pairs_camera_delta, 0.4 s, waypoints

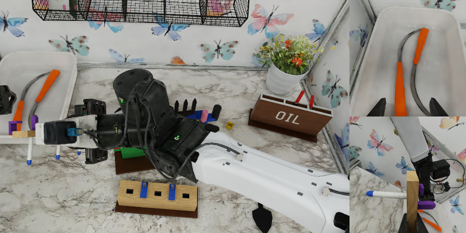R -210 28 450, -99 5 12, -5 -100 5, 10. L -454 -48 689, -11 -18 98, 99 -6 10, 56. Camera 698, 6 -59 -80

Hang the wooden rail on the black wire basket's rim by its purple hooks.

R: position x=+25 y=-46 z=-23 rotation rx=-9.2 ry=-7.0 rz=+10.7 grip=-10 | L: position x=+48 y=+8 z=-51 rotation rx=+14.4 ry=+4.7 rz=+9.1 grip=+1
